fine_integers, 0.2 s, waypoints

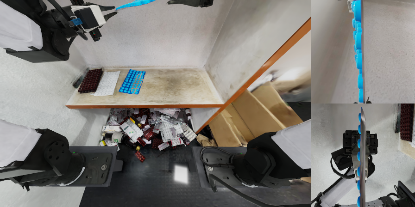R 349 -36 680, 4 97 -24, -3 -24 -97, 43. L 384 135 635, 50 -86 10, -8 -16 -98, 5. Camera 1 1 688, 58 1 -81, 0 -100 -1
34868,-3554,67983,-18086,598,-179,4287,38388,13503,63465,-6424,18295,-21093,512

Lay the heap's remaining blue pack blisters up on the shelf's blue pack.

34870,-3554,67979,-18158,641,-128,4246,38682,13592,64205,-6418,18304,-21171,152
